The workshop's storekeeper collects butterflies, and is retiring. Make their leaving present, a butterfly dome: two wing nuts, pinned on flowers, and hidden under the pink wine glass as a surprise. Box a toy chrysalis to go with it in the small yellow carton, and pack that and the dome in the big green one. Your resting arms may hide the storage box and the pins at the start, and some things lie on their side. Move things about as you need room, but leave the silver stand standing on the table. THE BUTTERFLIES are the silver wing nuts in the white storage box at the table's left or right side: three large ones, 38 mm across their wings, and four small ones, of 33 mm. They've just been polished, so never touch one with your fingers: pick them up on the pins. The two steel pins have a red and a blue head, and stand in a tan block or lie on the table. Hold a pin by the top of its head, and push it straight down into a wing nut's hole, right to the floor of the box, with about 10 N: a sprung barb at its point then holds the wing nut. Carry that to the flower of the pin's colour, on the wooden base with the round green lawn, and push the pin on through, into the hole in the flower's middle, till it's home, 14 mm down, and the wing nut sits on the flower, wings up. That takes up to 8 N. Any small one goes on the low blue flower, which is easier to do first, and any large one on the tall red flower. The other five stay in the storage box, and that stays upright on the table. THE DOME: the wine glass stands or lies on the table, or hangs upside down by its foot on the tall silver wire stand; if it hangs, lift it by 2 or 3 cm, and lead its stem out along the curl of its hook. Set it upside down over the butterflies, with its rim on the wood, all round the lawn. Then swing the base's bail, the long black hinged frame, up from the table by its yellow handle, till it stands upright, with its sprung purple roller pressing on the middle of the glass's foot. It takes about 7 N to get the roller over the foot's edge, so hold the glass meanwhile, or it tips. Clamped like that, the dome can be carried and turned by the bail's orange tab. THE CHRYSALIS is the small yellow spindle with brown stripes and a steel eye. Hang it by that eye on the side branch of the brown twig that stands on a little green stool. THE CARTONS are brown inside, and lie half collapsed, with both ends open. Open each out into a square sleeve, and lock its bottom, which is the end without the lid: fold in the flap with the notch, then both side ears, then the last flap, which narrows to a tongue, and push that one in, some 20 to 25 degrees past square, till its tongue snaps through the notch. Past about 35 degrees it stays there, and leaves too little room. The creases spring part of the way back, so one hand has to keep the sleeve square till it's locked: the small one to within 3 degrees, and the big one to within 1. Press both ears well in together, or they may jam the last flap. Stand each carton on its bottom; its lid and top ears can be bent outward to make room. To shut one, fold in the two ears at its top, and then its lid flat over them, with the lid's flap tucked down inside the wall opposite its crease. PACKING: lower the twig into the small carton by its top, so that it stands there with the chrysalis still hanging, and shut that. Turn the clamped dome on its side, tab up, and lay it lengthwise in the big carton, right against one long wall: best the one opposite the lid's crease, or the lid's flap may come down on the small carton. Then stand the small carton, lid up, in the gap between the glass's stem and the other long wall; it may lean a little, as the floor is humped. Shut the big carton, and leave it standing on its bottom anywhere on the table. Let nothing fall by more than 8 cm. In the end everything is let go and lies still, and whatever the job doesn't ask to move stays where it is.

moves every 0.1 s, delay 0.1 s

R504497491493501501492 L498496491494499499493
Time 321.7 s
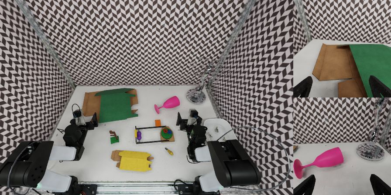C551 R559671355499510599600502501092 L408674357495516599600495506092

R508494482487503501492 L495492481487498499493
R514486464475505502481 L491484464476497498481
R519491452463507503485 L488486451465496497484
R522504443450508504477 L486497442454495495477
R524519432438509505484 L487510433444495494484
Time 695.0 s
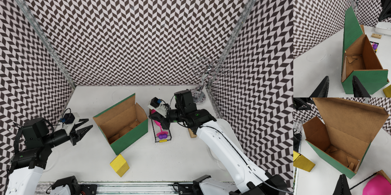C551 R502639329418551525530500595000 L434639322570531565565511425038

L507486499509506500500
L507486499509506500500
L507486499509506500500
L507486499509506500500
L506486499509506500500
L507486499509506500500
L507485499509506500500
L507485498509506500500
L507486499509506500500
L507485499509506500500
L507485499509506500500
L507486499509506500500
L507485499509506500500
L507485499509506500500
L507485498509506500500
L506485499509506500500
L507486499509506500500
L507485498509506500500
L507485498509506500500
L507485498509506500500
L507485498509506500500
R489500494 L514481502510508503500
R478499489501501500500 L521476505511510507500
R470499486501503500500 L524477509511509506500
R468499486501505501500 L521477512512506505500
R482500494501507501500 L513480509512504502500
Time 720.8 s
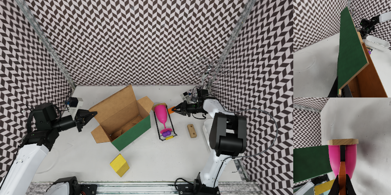C551 R539674362416548525551586505009 L439635333580525554558486420004

R501482504506499501500 L500503500
R501482504506500501500 L500503500
R501482505506500501500 L500503500
R501482505506500501500 L500503500
R501482505506500501500 L500503500
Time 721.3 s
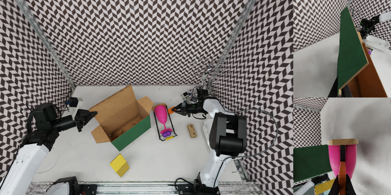C551 R539674362416548524551586505009 L439635334580525554558486420004

R501482505506500501500 L500502500
R501482505506500501500 L500502499
R501482505506500501500
R501483504506500501500
R500485503505500501500
R499487501504500501500
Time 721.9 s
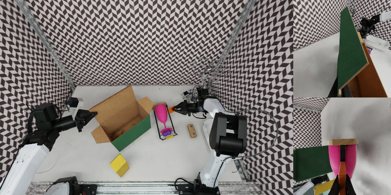C551 R540673363416548525551586506009 L439635334580525554558485420004

R499487501504499501500
R499487501504499501500
R499487501504499501500
R499489500504499501500
R499490499503499501500
R499490499503500501500
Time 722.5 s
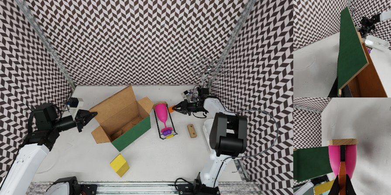C551 R540672364416548526551585507009 L439636333580525554558485420004

R499491499503500501500
R499491499503500501500
R499492499
R499494499
R499494499
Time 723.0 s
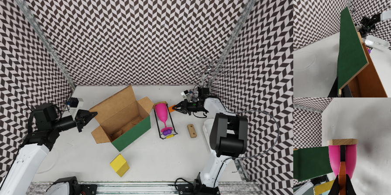C551 R540671364416548526552585508009 L439635333580525554558485420004

R499494499
R499494499
R499494499
R507483487 L495508503491499498498
R515472475500500501500 L490517506483497496498
R518460461503499496500 L488518511477498492498
R515454453506498491500 L489513513476499488498
R508451447509495485500 L490509512476500485498
R505454445510495481500 L491510510474501482498
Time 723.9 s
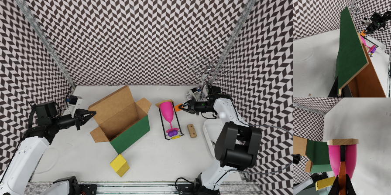C551 R547653353420550534558580517009 L435640338582528551558465426004

R501461443509492477500 L495509506479501487498
R499465444508491475500 L499507502485501491498
R496468447509488473500 L502504498490500496498
R493471447509485472500 L502504498492500497498
R489477449509482473500 L501503499493500498498
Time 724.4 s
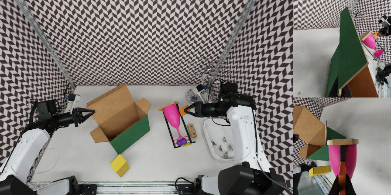C551 R544632332432563537573556539009 L433641339585526547553450432004

R489481452510480473500 L501503499494500498498
R489487459512480475500 L501503500495500499498
R489490466514480476500 L501503500495500499498
R489492472516479477500 L501503500495500499498
R489491477518479478500 L501503500495500499498
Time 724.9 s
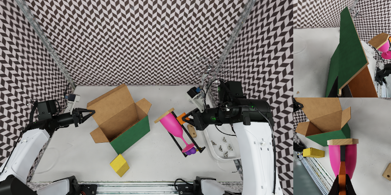C551 R535621314440572534569526568009 L434641339585526546553449432004

R488492482519478480500 L501503500495500499498
R487492486519478481500 L501503500495500499498
R486493489519477482500 L501502500496500499498
R485492491520477482500 L500502501497500499498
R483493494521477483500
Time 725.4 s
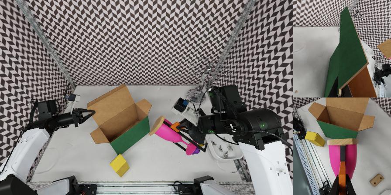C551 R526616302441575530543498590009 L434641339585526545552447433004

R481493497521477484500
R479493500521477484500
R478493503522477485500
R473496507522477485500
R470498509522478485500
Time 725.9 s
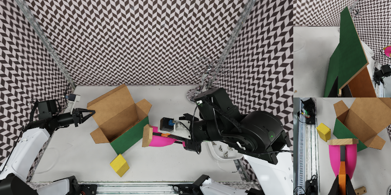C551 R517612294440576524508476597009 L434642339585526545552446434004

R465498511524478485500
R463497513525478485500
R459498517527480485500
R455499520528481485500
R450503525530482485500
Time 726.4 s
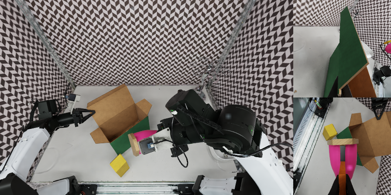C551 R501610289443580518465457583009 L434642339585526545552446434004

R447505529532484485500
R443507536535486486500
R439506542538488488500
R439506551537492493500
R441506557534495496500
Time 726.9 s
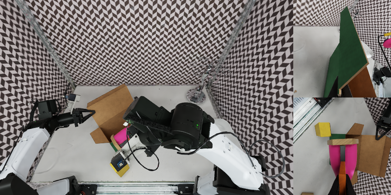C551 R482616294452583527438446556009 L434642339585526545552446434004

R451503555519501502500
R459504550504505505500
R466504546491507508500
R470505540485508510500
R479506524488505507500
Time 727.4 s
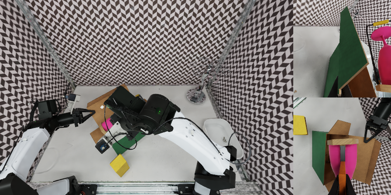C551 R469617310447580528442441557009 L434642339585526545552446434004

R485508511493503503500
R490507505
R491504506
R490504510503503500500
R490504511504504500500
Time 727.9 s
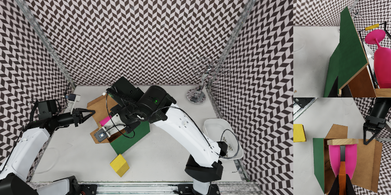C551 R468618310445581521443446562009 L434642339585526545552446434004

R490504512504504500500
R490504512504504500500
R490504512505504500500
R490504512505504500500
R490504512505504500500
R490503512505504500500
R490503512505504500500
R491503512505503500500
R492503513505504500500
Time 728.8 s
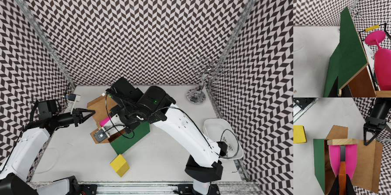C551 R468618310445581520444446563009 L434642339585526545552446434004

R492503513505504500500
R492503513505504500500
R493503513505503499500
R493503513505503499500
R493503513505503499500
R493503513505503500500
R493503513505503499500
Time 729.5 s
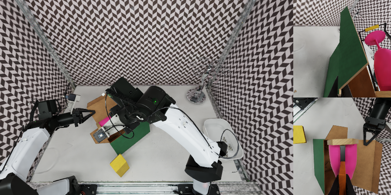C551 R467619310445581521444446563009 L434642339585526545552446434004

R493503512505503500500
R494503511504503499500
R494502510504503500500
R494502509504502500500
R495502509504502500500
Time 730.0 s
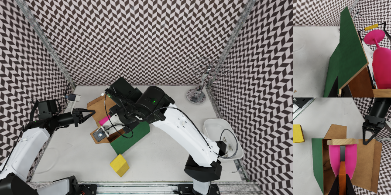C551 R467619311445581522444445562009 L434642339585526545552446434004

R495502509503502500500
R495502509503502500500
R495502508503502500500
R498502507504502499490 L503500497501499501498
R500502505504501499491 L506500495
R502502504504501499491 L507500493502499502498
R502500504504501499491 L506500494503499502498
R504494503505501501491 L505500495504499503498
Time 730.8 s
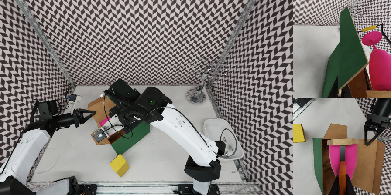C551 R467622311448583520443448563009 L435641337585527545552446434004

R506490502506500502491 L505500495504499503498
R507490501506500502491 L506500494504499503498
R507490501506500502491 L506501494504499503498
R504490503506500502491 L503501496504499502498
R502491504506500502491 L501501499503499502498
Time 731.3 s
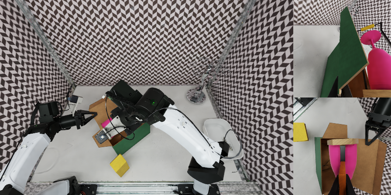C551 R469621310447583520442448563009 L437641336584528546553447434004

R501492505506500502491 L500501500503499501498
R501492505506501502491 L500501500503499501498
R501492505505501502491 L501501500503499501498
R501492505505501502491 L501501499503500501498
R501491505505501502491 L501501499504500502498
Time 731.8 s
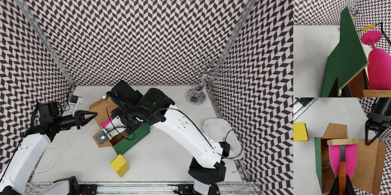C551 R469622310447583520442448563009 L437641336584528546554447434004

R501491504505501502491 L501501499504500502498
R501491504505501502491 L501501499504500502498
R501491505505501502491 L501501499504500502498
R501491505505501502491 L501501499504500502498
R501491504505501502491 L501501499504500502498
R501491505505501502491 L501501500503500501498
R501491505505501502491 L500502500
R501491504505501502491
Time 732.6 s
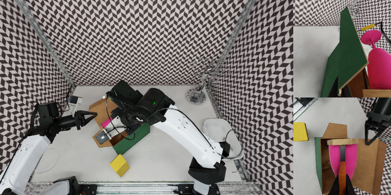C551 R469622310447583520442448563009 L437641335584528547554449434004

R501491505505501502491 L500502501
R501491505505501502491 L500502501
R501491505505501502491 L500502501
R501491504505501502491 L500502501
R501491504505501502491 L500502501
R501491504505501502491
R501491504505501502491
R501491504505501502491
R501491504505501502491
R501491504505500502491
R501491503505500502491
R500491503505500502491 L500502501
R500494504503501501491
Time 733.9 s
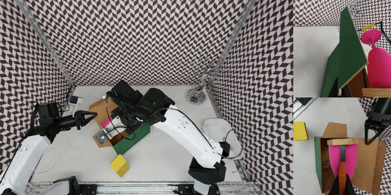C551 R469622310448583521442447562009 L437641335584528547554449434004

R500497505502501500491
R499500505501501499491 L500502500
R499506505499501497491
R499512506497501495491
R498517507496501494491 L500502501
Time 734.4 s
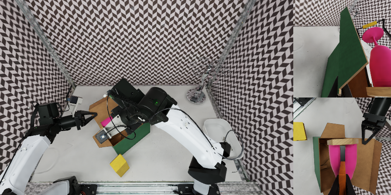C551 R469619310446581522443446562009 L437641335584527547554449433004

R497520506495501494491
R498519505495501494491
R499515505496501495491 L500502501
R498514504496501496491 L500502501
R498515503496501496491
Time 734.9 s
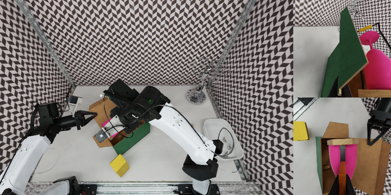C551 R468623311450585519441451564009 L437641335584527547554449433004

R497516503496501495491 L500502501
R496518503495501495491
R496519504495501494491
R497519503495501495491 L500502500
R498518502495502495491
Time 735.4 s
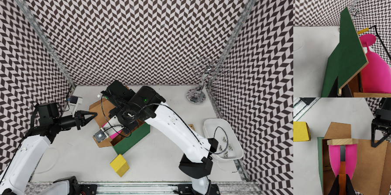C551 R467626311453587516439455565009 L437641335584527547554449433004

R498517502495502495491
R498518502495502495491 L500502501
R498520503494502495491
R499519503494502495491 L500502501
R500519504494502496491
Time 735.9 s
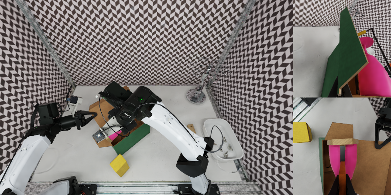C551 R466629311454588513438458566009 L437641335584527547554449433004

R499521504493502495491
R499522504493502495491
R498522504493502495491
R499522503493502495491
R499522503493502496491
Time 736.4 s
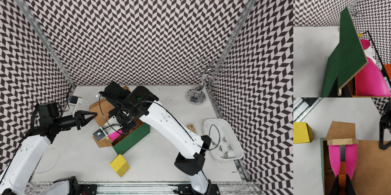C551 R465632313456589510438461569009 L437641335584527547554449433004

R500522503492501496491
R499523503492501496491
R498520504492501497491
R498521504492501497491
R498523504492501496491
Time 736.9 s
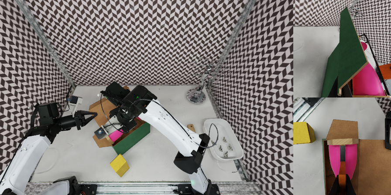C551 R466635314457590506439466571009 L437641335584527547554449433004

R499524504492501496491
R499524503492500496491
R499524503492500497491
R499521503493500497491
R499521502493500497491
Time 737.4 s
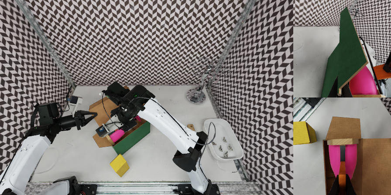C551 R466639315458591501439471574009 L437641335584527547554449433004

R499519502493500497491
R499521502492499496491
R500523502492499495491
R500523502492499495491
R502521500492499495491 L500502500
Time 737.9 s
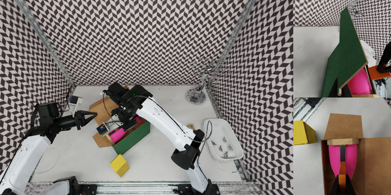C551 R465643317458591498439474575009 L437641335584527547554449433004

R503518499492499496491
R504518499492499496491
R504517498493499496491
R504519498492499495491
R503521498492499494491
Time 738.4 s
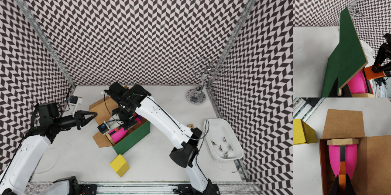C551 R465645318459591496440476576009 L437641335584527547554449433004

R503524498491499494491 L500502500
R504523498491499494491
R505520498491499495491
R505520497491498495491
R505521497491498495491
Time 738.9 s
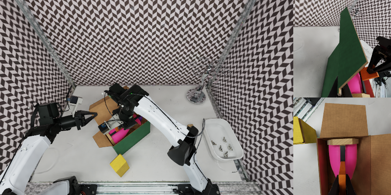C551 R465649319461592492439481577009 L437641335584527547554449433004

R505521496491498494491
R505518495492499495491
R505518495492499495491
R505518495492499495491 L500502500
R505521495492499495491
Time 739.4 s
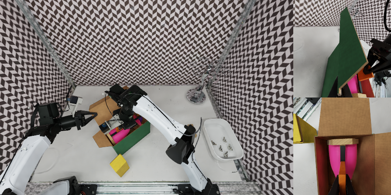C551 R465652320462592489439484577009 L437641335584527547554449433004

R505524495492499494491
R505525495491499494491
R505524495492499494491
R504524496492499495491
R505525495492499494491
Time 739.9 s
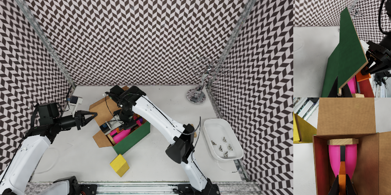C551 R465655320464592487438487578009 L437641335584527547554449433004

R505523495492499495491
R505523495492499495491
R505523494491499494491
R506523493491499494491
R506524493491499494491 L500502500
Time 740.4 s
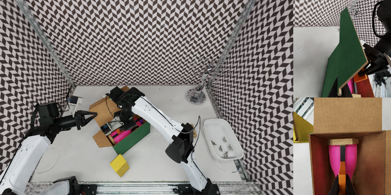C551 R465659321465593485438489578009 L437641335584527547554449433004

R507524492491499494491
R507522492491499494491
R508522492491499494491
R508522491490499493491
R509524490490499493491
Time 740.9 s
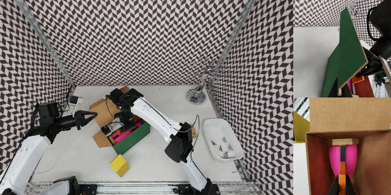C551 R465661320467593484438492578009 L437641335584527547554449433004

R510524489489499492491
R510521489490499493491
R509517490491499494491 L500502500
R509515491491499494491 L500502500
R508514491492499495491
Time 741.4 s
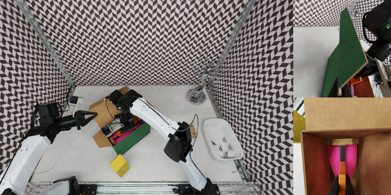C551 R465664320468593482438494578009 L437641335584527547554449433004

R508514491492499494491
R508513491492499495491 L500502500
R508513491492499495491
R509513491492500495491
R509513491492500495491
R509513491492500495491
R508512491492500495491 L500502500
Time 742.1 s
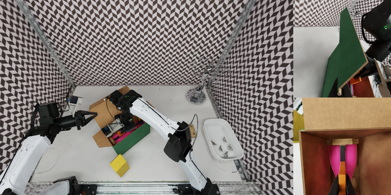C551 R465664320468593481437494578009 L437641335584527547554449433004

R508511491492500495491 L500502500
R508511491493499495491
R508511491493499495491
R507511492493499495491 L500502500
R507511492493499495491 L499502500
R507510492494500495491
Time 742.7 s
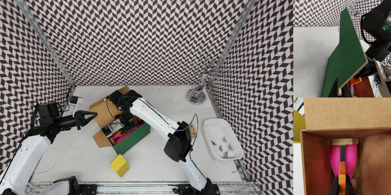C551 R465665320469593480437496578009 L437641335584527547554449433004

R507508493494500495491
R507507493495500496491
R507507493495500496491
R507507493495500496491
R507507493495500496491
R507507493495500496491
R506507493495500496491
R505505494495500497491
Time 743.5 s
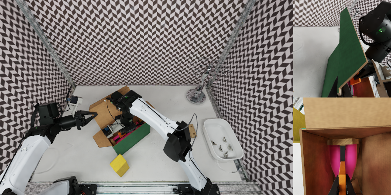C551 R466666319470593478437498578009 L437641335584527547554449433004

R504505495496500497491
R504505495496500497491
R504504495497499497491
R504504495497499497491
R504505496497499497491
R503506496497499497491
R503507496497499497491
R503509496497499497491
R503509496497499497519
R503509496497499497519
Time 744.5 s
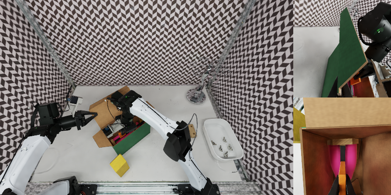C551 R466666319470593477438499578011 L437641335584527547554449433004

R503509496497499497516
R504509497498499497500
R504509498499500497500
R503508499 L500502500
R502505500 L500502500
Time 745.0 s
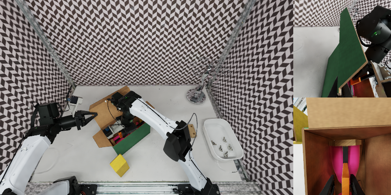C551 R467668318471592475437502578027 L437641335584527547554449433004

R500501502
R499492501503500501500
R498483501504500502500
R497466501508500505500
R497450502510500507500 L499502500
R499442497514500508500
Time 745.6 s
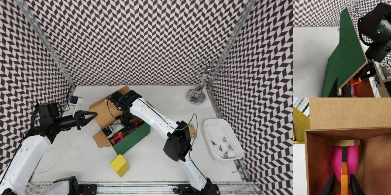C551 R465663319468592478437497578027 L437641335584527547554449433004

R500437491518500508500
R503440484521500506500
R503438483524501505500
R504441486523507504506
R505446489521513503506
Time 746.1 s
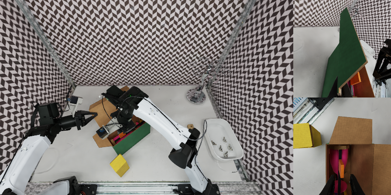C551 R464644313460591493435477573028 L437641335584527547554449433004

R508459488510526502518
R511470486502537502515
R512481481496545504523 L499501501
R513489476493549505516
R510498473493551508523 L499500501
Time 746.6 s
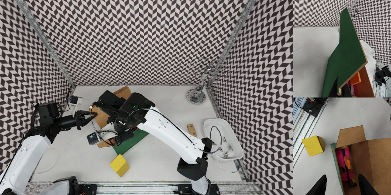C551 R467635300463592508462477590061 L437641335584527547554449433004

R505502473494553510515 L499499501
R502512474494554512516
R499518476495555513509
R498529480495555514505
R496534483495555515500
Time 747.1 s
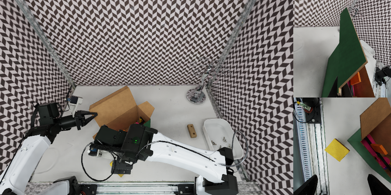C551 R472647282470594515514489598084 L437641335584527547554450433004

R493534491496551516500
R490530497498547516500
R487518504500538516500
R486509507502530515500
R487497509504520514500
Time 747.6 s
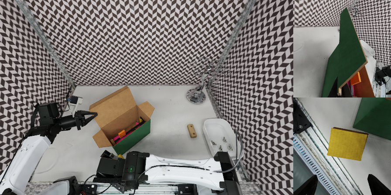C551 R474665276476595520558498581084 L437641335584527547554450433004

R488491509506513511500
R490487509507508509500
R492486509507506508500
R493486509507505507500
R494487509507504507500
